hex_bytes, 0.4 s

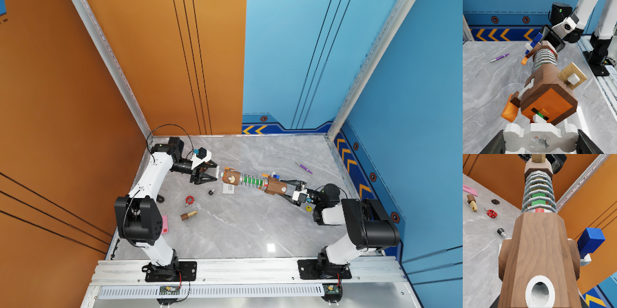R 203 729 398, -94 -2 33, 26 -64 73, 52. L -76 637 419, 94 34 -4, -3 -1 -100, 61. Camera 892, -1 78 63, 100 2 0

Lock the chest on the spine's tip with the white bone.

800800800800800800DFE7FB7FC81E80B80180CC83
